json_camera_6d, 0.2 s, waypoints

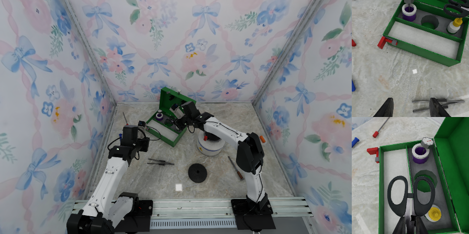R -2 32 903, -58 9 81, 65 -55 52, 14. L -173 127 800, 15 -5 99, 98 17 -14, 46. Camera 902, 1 -61 -79
{"right": {"position": [-0.002, 0.032, 0.903], "rotation": [-0.497, -0.828, -0.258, 0.649, -0.552, 0.523], "gripper": 0.014}, "left": {"position": [-0.173, 0.127, 0.800], "rotation": [0.157, -0.985, -0.078, 0.976, 0.166, -0.139], "gripper": 0.046}}

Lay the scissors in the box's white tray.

{"right": {"position": [-0.062, 0.037, 0.922], "rotation": [-0.531, -0.766, -0.363, 0.573, -0.640, 0.512], "gripper": 0.000}, "left": {"position": [-0.173, 0.127, 0.800], "rotation": [0.157, -0.985, -0.078, 0.976, 0.166, -0.139], "gripper": 0.045}}
